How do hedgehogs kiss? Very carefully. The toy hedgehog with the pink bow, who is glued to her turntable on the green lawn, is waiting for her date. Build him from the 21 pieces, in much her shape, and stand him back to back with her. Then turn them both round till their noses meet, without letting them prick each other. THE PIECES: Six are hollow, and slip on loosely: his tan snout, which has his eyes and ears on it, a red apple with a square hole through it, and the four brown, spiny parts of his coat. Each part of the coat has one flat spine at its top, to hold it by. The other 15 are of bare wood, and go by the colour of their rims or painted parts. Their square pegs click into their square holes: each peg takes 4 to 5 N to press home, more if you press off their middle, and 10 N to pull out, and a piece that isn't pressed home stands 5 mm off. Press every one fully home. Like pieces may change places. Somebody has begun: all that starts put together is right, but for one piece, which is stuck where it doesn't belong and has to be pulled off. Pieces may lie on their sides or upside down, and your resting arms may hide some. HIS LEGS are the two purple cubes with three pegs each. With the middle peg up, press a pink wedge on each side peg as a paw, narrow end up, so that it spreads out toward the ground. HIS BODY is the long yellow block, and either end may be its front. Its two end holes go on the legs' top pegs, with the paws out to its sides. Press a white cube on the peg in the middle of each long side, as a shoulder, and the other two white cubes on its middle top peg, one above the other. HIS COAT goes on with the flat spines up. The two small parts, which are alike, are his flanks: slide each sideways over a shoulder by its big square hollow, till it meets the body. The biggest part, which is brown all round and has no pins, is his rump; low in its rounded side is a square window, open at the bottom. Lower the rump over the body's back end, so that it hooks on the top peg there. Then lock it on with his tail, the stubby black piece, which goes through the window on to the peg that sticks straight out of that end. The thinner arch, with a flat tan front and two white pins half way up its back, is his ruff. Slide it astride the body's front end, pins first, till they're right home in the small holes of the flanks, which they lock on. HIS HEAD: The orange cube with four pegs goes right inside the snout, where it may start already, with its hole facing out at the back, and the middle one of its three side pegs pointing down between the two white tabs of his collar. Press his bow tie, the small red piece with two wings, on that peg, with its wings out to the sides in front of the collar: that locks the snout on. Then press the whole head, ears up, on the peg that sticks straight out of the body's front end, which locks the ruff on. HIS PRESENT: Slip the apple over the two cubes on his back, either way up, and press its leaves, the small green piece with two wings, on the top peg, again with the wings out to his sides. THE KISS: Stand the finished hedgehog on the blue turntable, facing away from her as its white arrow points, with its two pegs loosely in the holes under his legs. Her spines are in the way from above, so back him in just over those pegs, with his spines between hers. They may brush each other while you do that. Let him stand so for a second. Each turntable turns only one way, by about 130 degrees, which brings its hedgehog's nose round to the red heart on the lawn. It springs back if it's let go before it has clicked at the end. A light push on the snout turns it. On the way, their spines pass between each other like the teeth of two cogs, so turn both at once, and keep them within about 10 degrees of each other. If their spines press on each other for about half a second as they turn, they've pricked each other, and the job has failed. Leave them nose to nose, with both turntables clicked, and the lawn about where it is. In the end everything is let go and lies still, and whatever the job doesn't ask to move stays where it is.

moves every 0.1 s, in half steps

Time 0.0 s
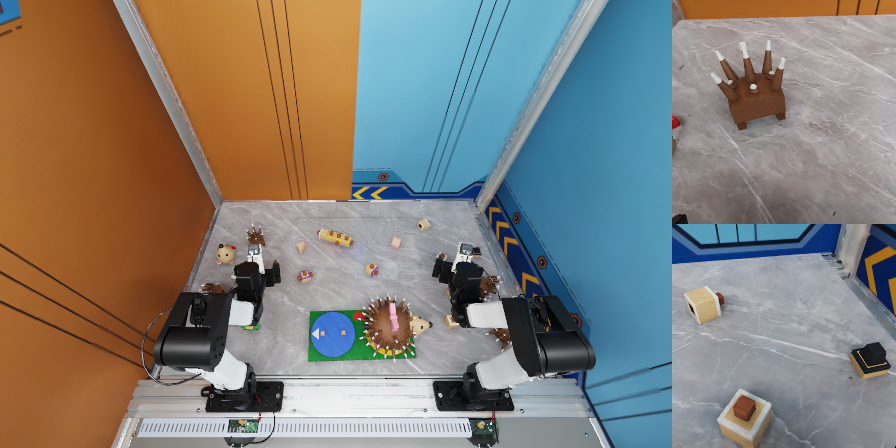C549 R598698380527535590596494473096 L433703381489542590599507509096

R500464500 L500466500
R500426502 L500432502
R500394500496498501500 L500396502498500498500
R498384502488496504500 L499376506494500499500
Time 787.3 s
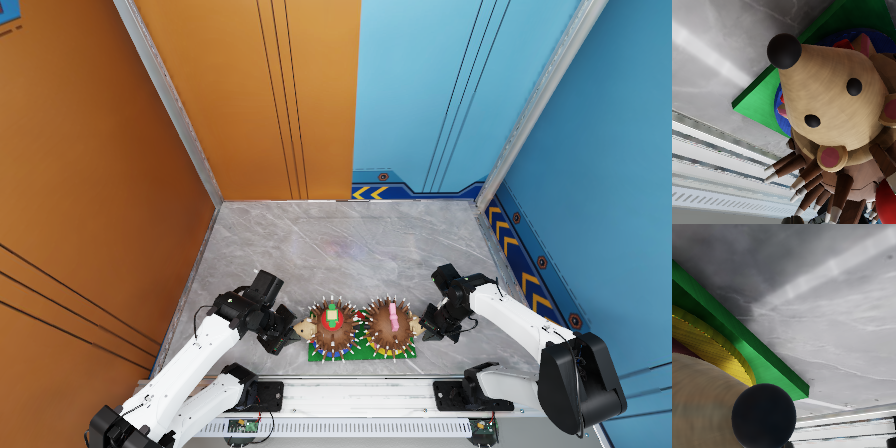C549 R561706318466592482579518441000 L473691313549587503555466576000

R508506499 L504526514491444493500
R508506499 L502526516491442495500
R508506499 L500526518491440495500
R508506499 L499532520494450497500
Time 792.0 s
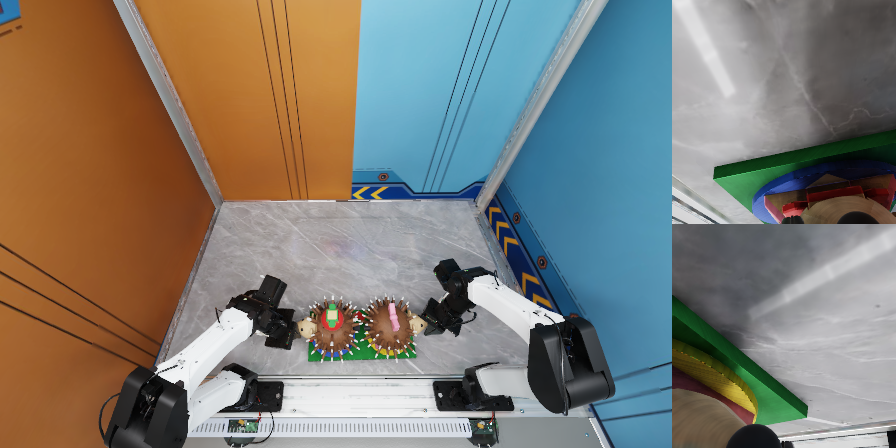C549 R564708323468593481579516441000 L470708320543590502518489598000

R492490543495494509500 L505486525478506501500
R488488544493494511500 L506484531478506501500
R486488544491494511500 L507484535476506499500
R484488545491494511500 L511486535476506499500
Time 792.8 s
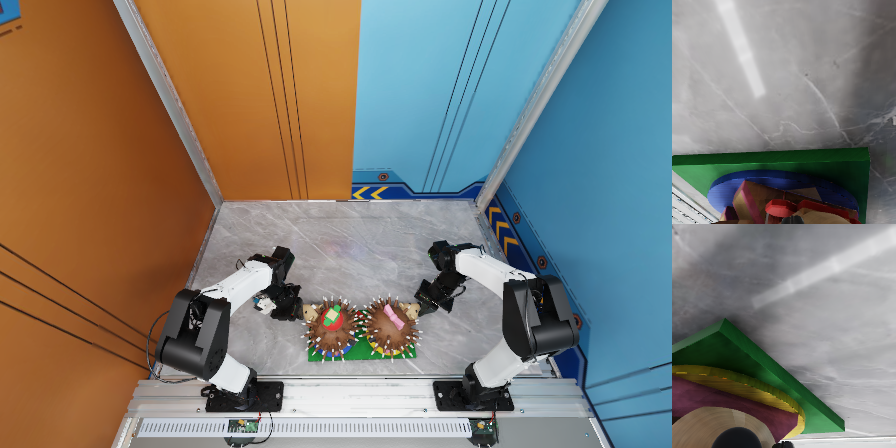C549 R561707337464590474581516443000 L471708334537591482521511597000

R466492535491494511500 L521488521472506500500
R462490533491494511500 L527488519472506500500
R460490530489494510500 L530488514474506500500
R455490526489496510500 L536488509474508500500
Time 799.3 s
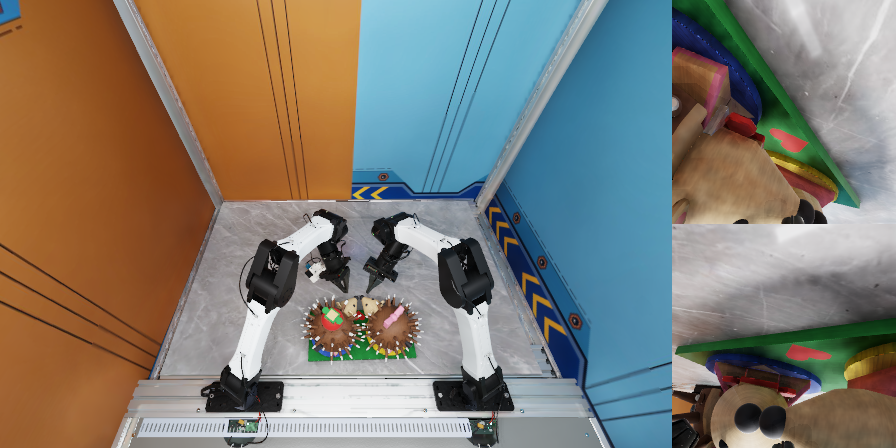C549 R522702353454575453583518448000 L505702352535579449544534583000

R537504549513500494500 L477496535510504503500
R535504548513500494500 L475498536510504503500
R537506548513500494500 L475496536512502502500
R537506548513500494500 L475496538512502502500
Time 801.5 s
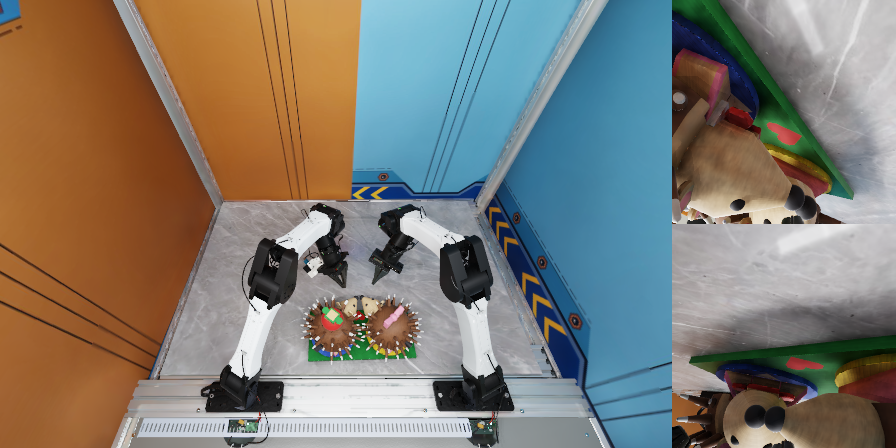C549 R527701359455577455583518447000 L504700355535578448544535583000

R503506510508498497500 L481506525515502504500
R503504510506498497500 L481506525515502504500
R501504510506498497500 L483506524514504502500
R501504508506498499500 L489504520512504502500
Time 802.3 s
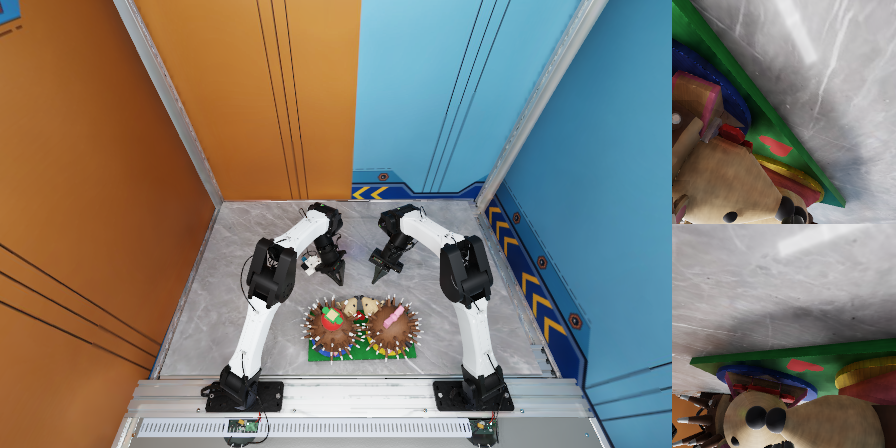C549 R527701360455578456583519448000 L502701357534580451544533584000

R503504506 L501496506506502499500
R503504506 L499496506506502499500
R503504506 L499496506506502499500
R503504504 L499496504
R503504506 L501496504
R503504504 L501496504
R503504504 L499496504
R503504504504500497540 L499496504504502499540
R503504504504500497540 L499496504504502499540
R503504504504500497535 L499496504504502499535
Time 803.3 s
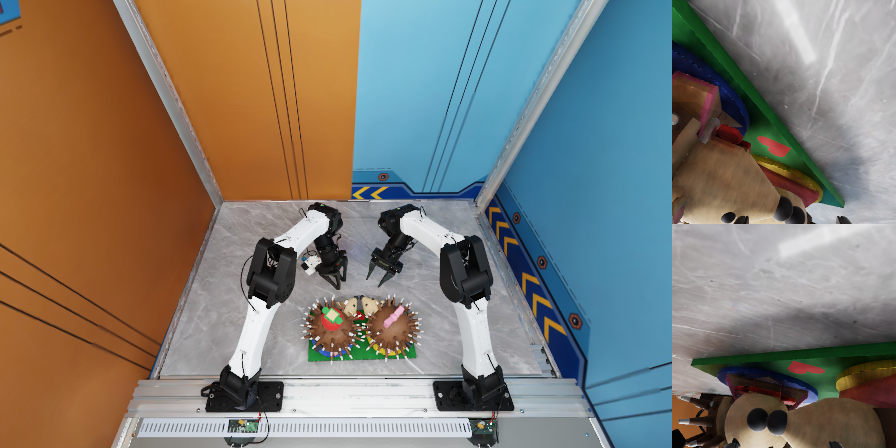C549 R527701360455578456583519448042 L502702358534581451544532584042

R505504503502500498511 L499496504504502499511
R504504501502500498506 L499496504504502499505
R504504501 L499496504
R504502501 L501496504
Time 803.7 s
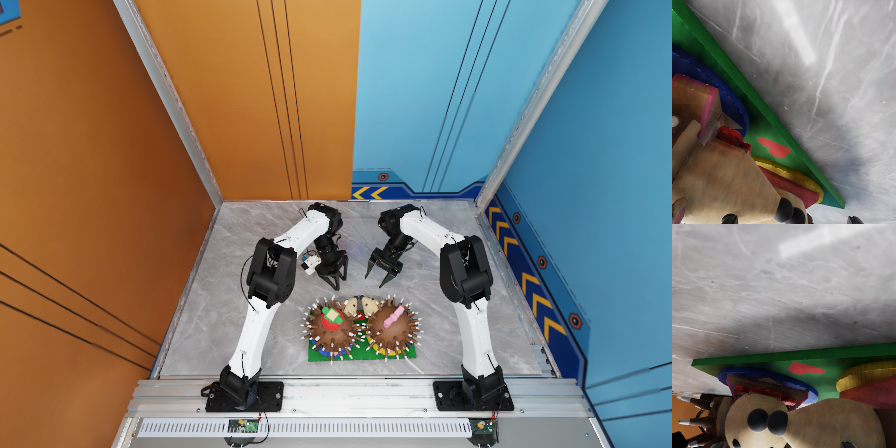C549 R527701360455578457583519448050 L501702358533581451545532584050

R504504501 L501496504
R504504501 L501494504
R504504501 L503494504
R504502501 L503494504
R504504501 L500496502
R502502502 L500496502
R502502502 L500496502
L500496502
R502502502 L500496502
R502502502 L500496502
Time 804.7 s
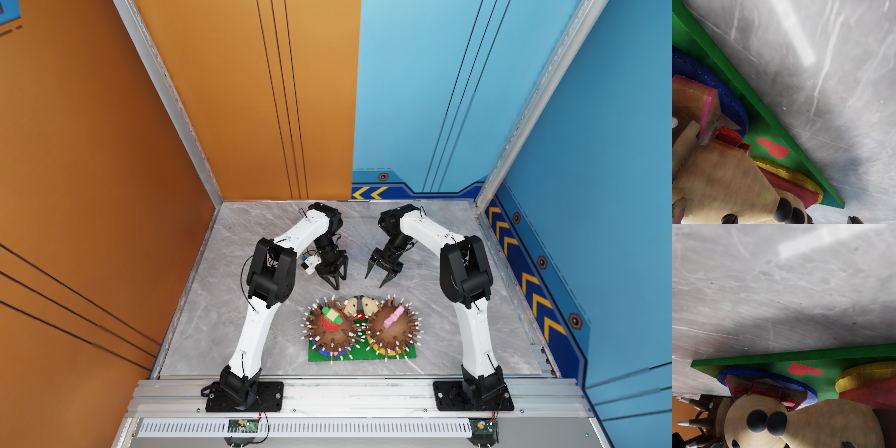C549 R527701360455578457584519449050 L501702358533581452545531584050

L500496502
L502496502
L502496502
L502496502
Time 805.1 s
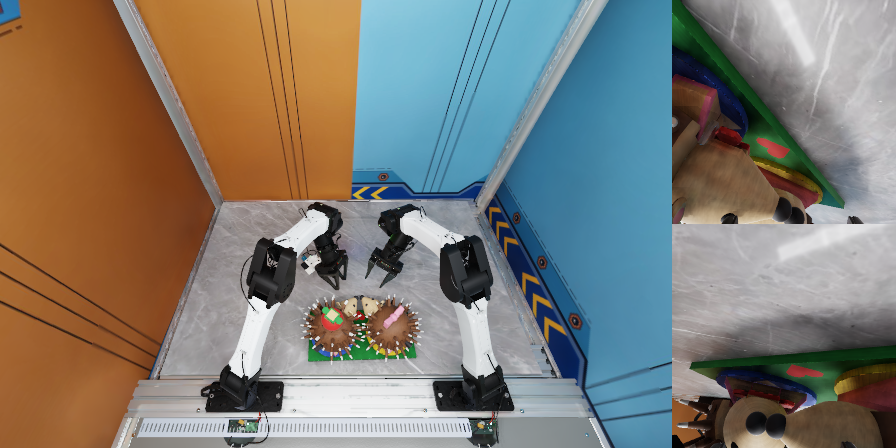C549 R527701360456579457584519449050 L501701358533581452545531584050

hold
hold
hold
hold
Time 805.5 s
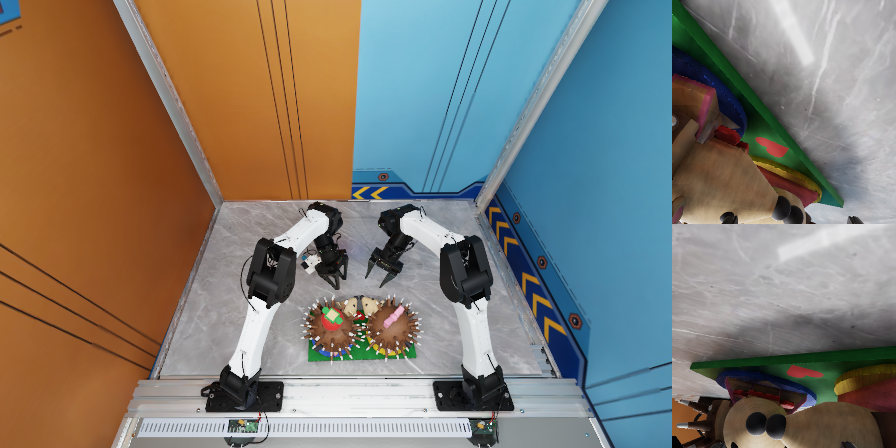C549 R527701360456579457584519449050 L502701358534581452545531584050

hold
hold
hold
hold
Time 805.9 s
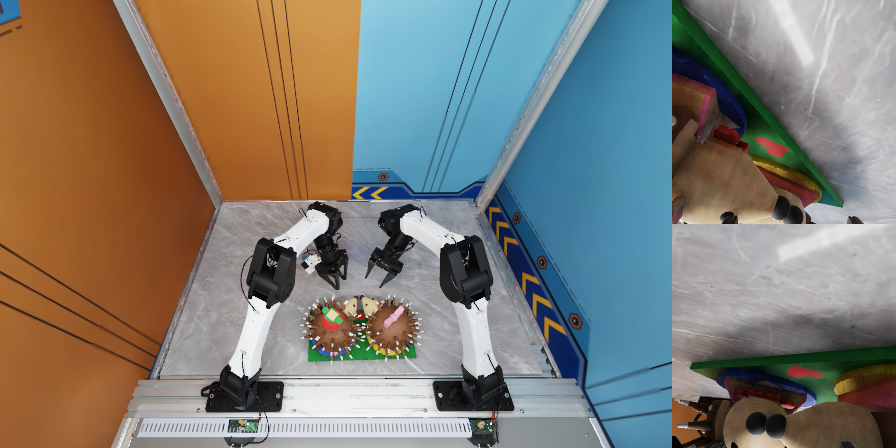C549 R527701360456579457584519449050 L502701358534581452545531584050

hold
hold
hold
hold
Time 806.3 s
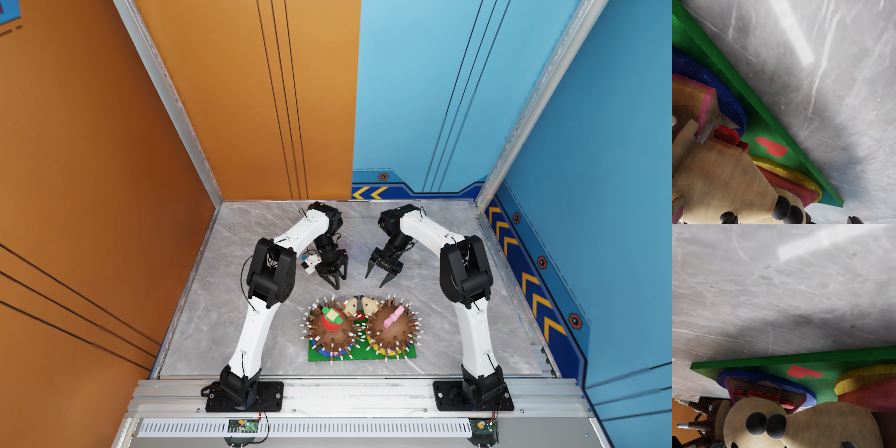C549 R527701360456579457584519449050 L502701358534581452545531584050

done
